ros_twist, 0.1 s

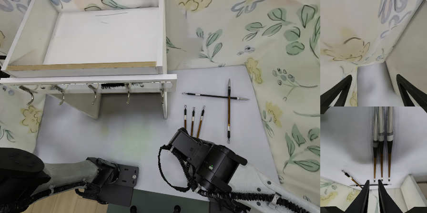R 143 -80 66, 32 -6 -94, 14 99 -1, 19. L 272 510 314, 83 0 -55, 0 -100 0, 94. Camera 89 13 614, 31 12 -94, 15 -99 -7

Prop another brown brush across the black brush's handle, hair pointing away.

right_twist: {linear: {x: 0.001, y: -0.001, z: -0.020}, angular: {x: 0.00, y: 0.00, z: 0.00}}
right_gripper: {position: 0.020}
left_twist: {linear: {x: 0.000, y: 0.000, z: 0.000}, angular: {x: 0.00, y: 0.00, z: 0.00}}
left_gripper: {position: 0.094}
